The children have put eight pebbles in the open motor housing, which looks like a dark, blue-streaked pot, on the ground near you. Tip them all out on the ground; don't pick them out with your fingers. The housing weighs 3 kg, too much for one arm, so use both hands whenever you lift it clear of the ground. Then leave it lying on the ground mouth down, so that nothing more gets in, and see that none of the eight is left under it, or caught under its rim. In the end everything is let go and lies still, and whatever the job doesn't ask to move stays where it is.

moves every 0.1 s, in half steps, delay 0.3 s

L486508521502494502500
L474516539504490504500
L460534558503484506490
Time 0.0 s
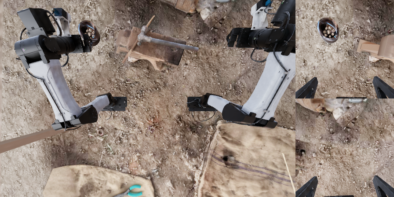C587 R586638319499589546600503498095 L416638317498588547600501502095

L452548567499480508490
L449548565499478508494
L447546565499476508492
L445548562499476508492
L450546555499478508495
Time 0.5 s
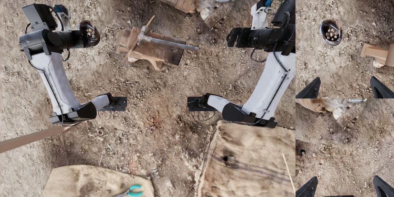C587 R586638319499589546600503498095 L411644326493589546600504508085

L448550555497476508491
L448552555497474510492
L448548551497474510500
L446552550497472510490
L446554552497470512490
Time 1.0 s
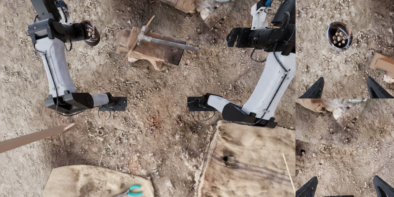C587 R586638319499589546600503498095 L403654337485590541598508519070

L446548548499472512494
L444550550498468514488
L444546552500466516488
L446538548500468516494
L451540547500468516492
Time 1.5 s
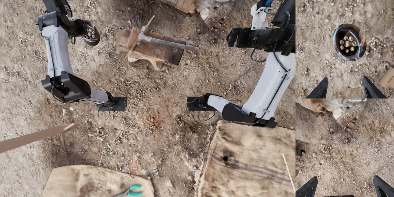C587 R586638319499589546600503498095 L395667346475591533594515532054

L457538542498470516492
L462536538498474516495
L473524527499480512500
L476520519500480514500
L476514518502478514500
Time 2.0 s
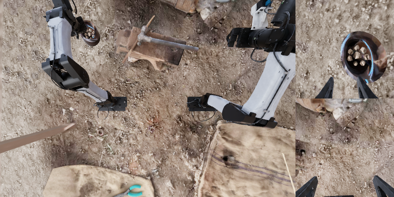C587 R586638319499589546600503498095 L387678354463590524586523546041

L476514518502478516500
L480516516500480514500
L481514512498482514500
L483508510501486512500
L485508508499486512500
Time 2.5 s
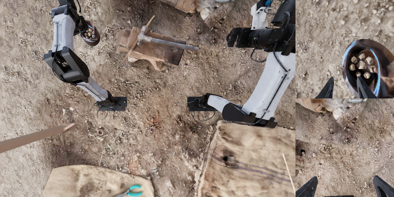C587 R586638319499589546600503498095 L384683356456588519579528554041

L487510505499486512500
L489514505497486512500
L492512501497490510500
L492506501499492508500
L492500501499494506500
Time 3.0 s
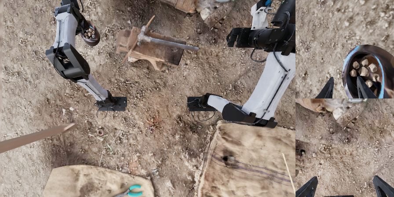C587 R586638319499589546600503498095 L383686358451586516575532558041

L492498501499494506500
L494500499499496506500
L494500499497496506500
L496500500
hold
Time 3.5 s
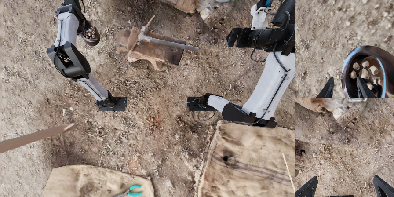C587 R586638319499589546600503498095 L382687358449585515573533560041

hold
L500502496
L500500496
hold
hold
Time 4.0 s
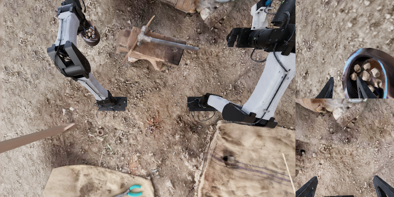C587 R586638319499589546600503498095 L382686358447584514571535561041

hold
hold
hold
L489504509510510497504
L478506514519518494500
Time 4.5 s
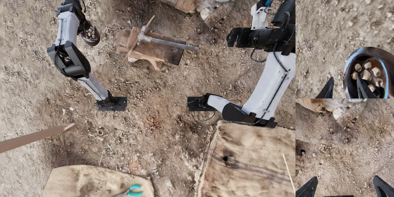C587 R586638319499589546600503498095 L382687358447584513571536561041

L475522507521524492500
L472518499525524493500
L478508502523518496500
L487502509518512498500
L495500513512508499500
L495500508508504499500
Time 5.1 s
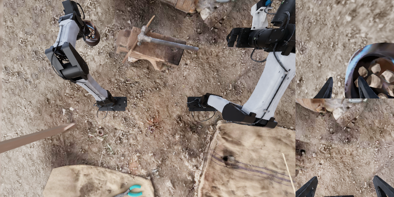C587 R586638319499589546600503498095 L378696354452586519577531555044

L494508501506502499500
L492514497
L492518495
L498512500
L503508506504504498500
